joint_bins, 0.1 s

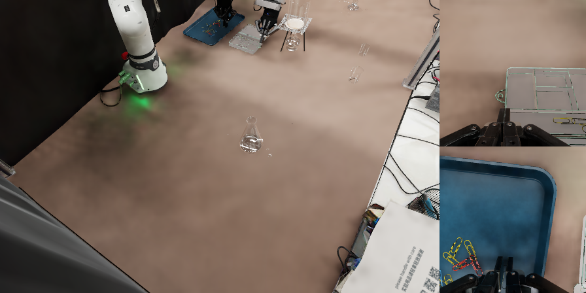R joints 56 29 25 -129 -28 154 9, 57 4 22, 0 -1 -100, 100 4 0, 8. L joints -68 34 6 -118 -112 159 134, 300 -40 28, 0 -64 -77, -100 1 0, 2. Camera 845 -1142 900, -36 44 -82, 83 55 -7

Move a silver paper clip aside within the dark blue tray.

128 128 128 128 128 128 128 21 128 128 128 128 128 128 128 0
